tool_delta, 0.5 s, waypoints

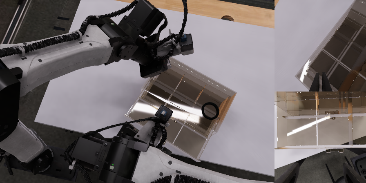R 21 595 78, 21 90 38, 83 4 -56, 77. L 84 591 289, 62 78 7, 10 1 -100, 5. Camera 709, 0 94 34, 100 0 0

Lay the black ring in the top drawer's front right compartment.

R552513452502498495501 L485501502499494497501
